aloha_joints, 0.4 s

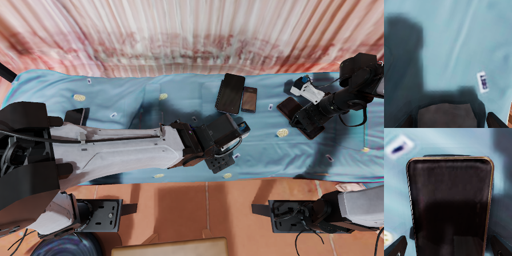R joints -14 99 56 -41 -9 -49, 306 -369 18, 14 13 -98, 57 -82 -3, 95. L joints -64 112 64 -13 0 -1, 192 -79 15, 21 -44 -88, -90 -44 0, 82. Camera 42 8 559, 38 1 -93, 1 -100 0
[-1.124, 1.946, 1.109, -0.231, -0.001, -0.013, 0.87, -0.247, 1.736, 0.976, -0.707, -0.158, -0.854, 1.00]

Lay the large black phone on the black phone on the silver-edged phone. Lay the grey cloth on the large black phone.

[-1.124, 1.946, 1.109, -0.230, -0.001, -0.013, 0.86, -0.236, 1.736, 0.973, -0.685, -0.154, -0.839, 1.00]
